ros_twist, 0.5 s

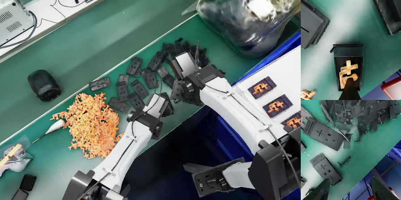R 318 -194 89, 14 -10 -99, -54 -84 1, 68. L 250 -20 23, 6 -4 -100, -54 -84 0, 1. Camera 152 -2 779, 27 -8 -96, -31 -95 0

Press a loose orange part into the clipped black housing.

right_twist: {linear: {x: 0.000, y: 0.000, z: 0.000}, angular: {x: 0.00, y: 0.00, z: 0.00}}
right_gripper: {position: 0.068}
left_twist: {linear: {x: -0.003, y: 0.004, z: 0.000}, angular: {x: 0.01, y: 0.00, z: 0.00}}
left_gripper: {position: 0.002}
